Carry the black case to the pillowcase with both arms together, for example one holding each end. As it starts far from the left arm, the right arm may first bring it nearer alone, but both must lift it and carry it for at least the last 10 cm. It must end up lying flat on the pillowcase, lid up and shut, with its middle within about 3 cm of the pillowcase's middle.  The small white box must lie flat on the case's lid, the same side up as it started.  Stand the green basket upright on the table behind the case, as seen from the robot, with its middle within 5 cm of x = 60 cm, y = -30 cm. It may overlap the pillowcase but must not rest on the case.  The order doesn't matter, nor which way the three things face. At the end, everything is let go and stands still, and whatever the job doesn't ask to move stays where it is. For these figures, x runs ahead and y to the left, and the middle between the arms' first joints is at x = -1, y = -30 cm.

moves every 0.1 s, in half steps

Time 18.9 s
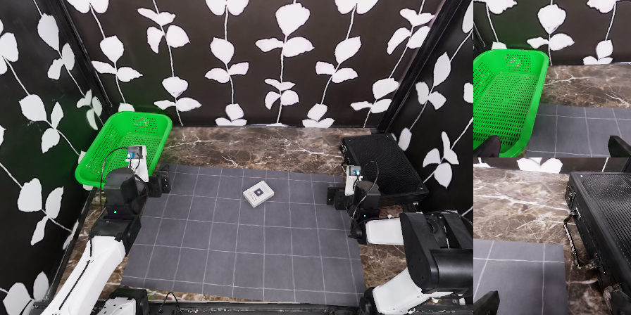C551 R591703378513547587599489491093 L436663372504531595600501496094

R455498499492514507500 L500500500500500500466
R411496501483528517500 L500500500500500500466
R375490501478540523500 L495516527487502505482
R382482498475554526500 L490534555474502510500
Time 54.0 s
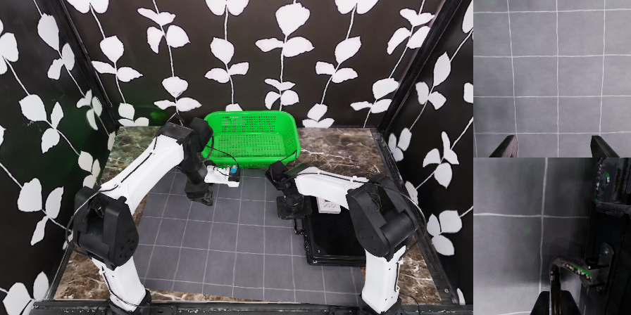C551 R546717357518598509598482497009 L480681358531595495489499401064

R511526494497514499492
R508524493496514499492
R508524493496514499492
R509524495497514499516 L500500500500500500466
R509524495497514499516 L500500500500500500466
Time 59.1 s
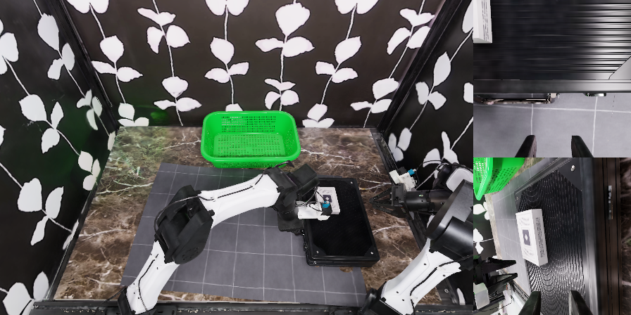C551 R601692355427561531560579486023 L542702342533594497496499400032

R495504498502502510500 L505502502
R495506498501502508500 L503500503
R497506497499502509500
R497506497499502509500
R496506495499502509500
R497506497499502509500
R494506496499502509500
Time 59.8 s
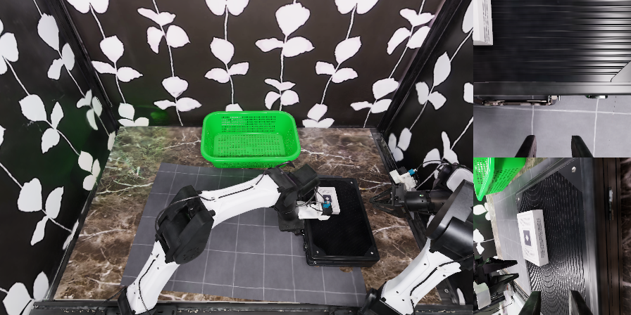C551 R601691355427561532560579486023 L542702342533594498496499400032

R494506496499502509500
R494506496499502509500
R494506496499502509500
R494506496499502509540 L506518498
R494508496498500507540 L509536497500498500500
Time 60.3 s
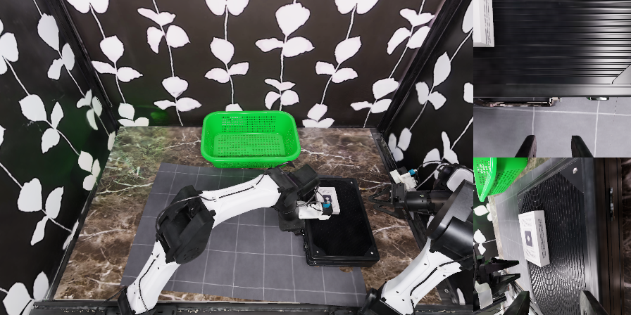C551 R601691355427560532559580486052 L543703342534594498496499400032

R496508495498500505540 L513548495
R497506497499500504530 L510558492
R497522499499500503521 L507556491
R497542499499500503506 L505552492
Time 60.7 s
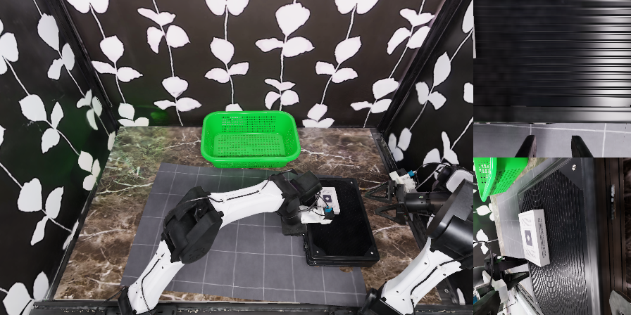C551 R600693354425558532557581485092 L546709342534594498497500400032

R500558500 L504544494
R503558503 L504540494
R505544509 L500532494
R505536509505500496500 L498530494
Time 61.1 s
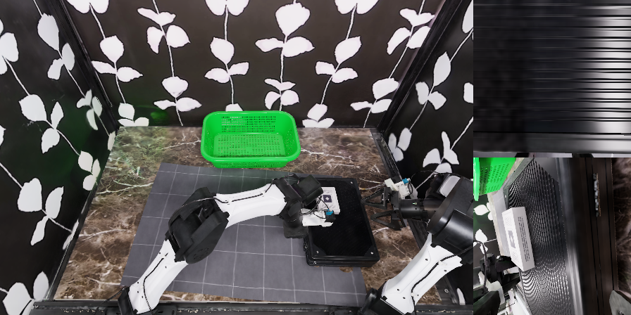C551 R600700354424557531555582484092 L548713342535594499497500400032

R505532509506500498500 L495528493
R504532505 L495528491
R502526506 L493526492
R504524505 L492526490
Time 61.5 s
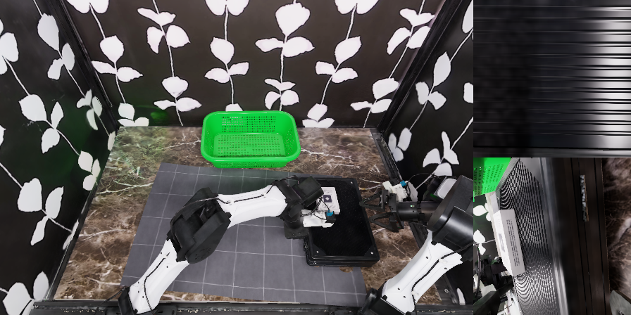C551 R600704354424557532555582484092 L549715342535594499497500400032

R504522505 L492526490
R501524504 L492528490498498505500
R501522502 L492528490498498505500
R501518502 L492526490496500506500
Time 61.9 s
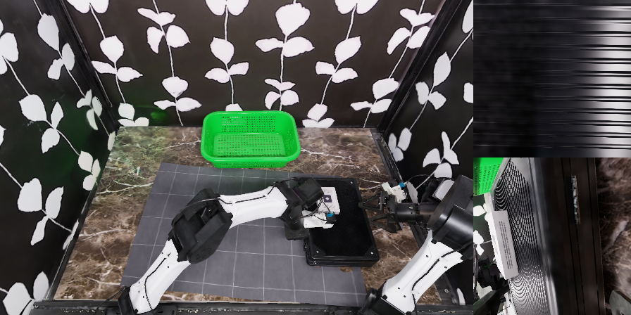C551 R600706354424557532555582485092 L549716342535594500498500400032

R501514504 L490522491
R501510504 L490518491
R501508502 L493512492
R501508502 L493508492
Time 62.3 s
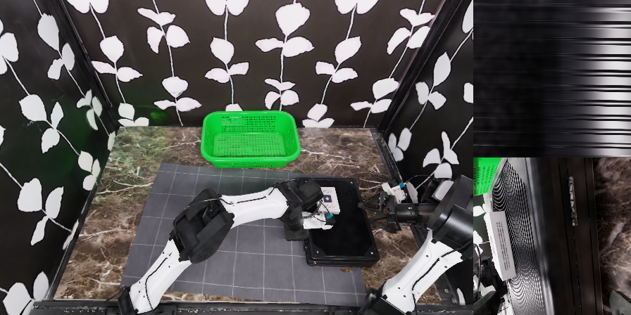C551 R600707355425557532556582485092 L549718342534594499498500400032

R501506502 L493508492
R501506502 L493508492
R501506502 L493508492
R501508502 L493508492
R501506502 L493508492
R501506502 L493508492
R500504500 L494508494
R500504500 L492508495
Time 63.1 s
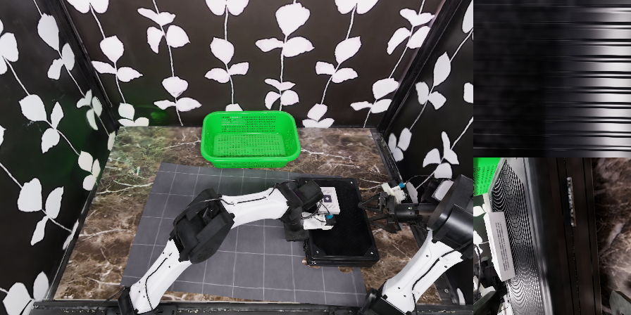C551 R600707355425557532556582485092 L549718342534594499498500400032

R500504500 L492506495
R500504500 L492506495
R500504500 L492506495
R500504500 L492506495
L492506495
L492506495
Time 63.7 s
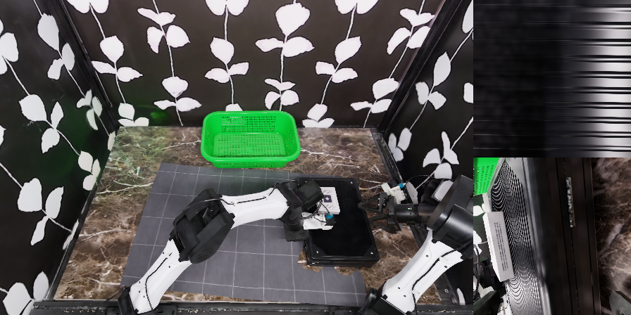C551 R600708355425557532556582486092 L549718342534594499498500400032

L492506495499500503469
L492506495499500503469
L490504495497498503488
L489504493497498503490
